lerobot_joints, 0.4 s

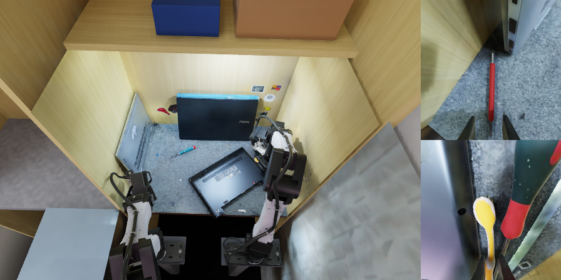R joints -13 114 80 -56 0 -46, 355 -264 26, 0 0 -100, 55 -84 0, 12. L joints 16 57 19 -24 -13 -14, 201 275 27, 39 34 -85, 56 -82 -7, 26. Camera -146 -5 973, 56 -1 -83, 2 -100 2
{"right_j1.pos": -13.2, "right_j2.pos": 114.5, "right_j3.pos": 80.0, "right_j4.pos": -55.7, "right_j5.pos": 0.4, "right_j6.pos": -46.3, "right_grip.pos": 13, "left_j1.pos": 15.7, "left_j2.pos": 56.9, "left_j3.pos": 18.9, "left_j4.pos": -23.6, "left_j5.pos": -12.6, "left_j6.pos": -14.1, "left_grip.pos": 28}

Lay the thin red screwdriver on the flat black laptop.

{"right_j1.pos": -13.0, "right_j2.pos": 115.5, "right_j3.pos": 79.4, "right_j4.pos": -54.4, "right_j5.pos": 0.5, "right_j6.pos": -46.0, "right_grip.pos": 13, "left_j1.pos": 16.6, "left_j2.pos": 61.4, "left_j3.pos": 17.7, "left_j4.pos": -18.8, "left_j5.pos": -11.4, "left_j6.pos": -12.6, "left_grip.pos": 28}
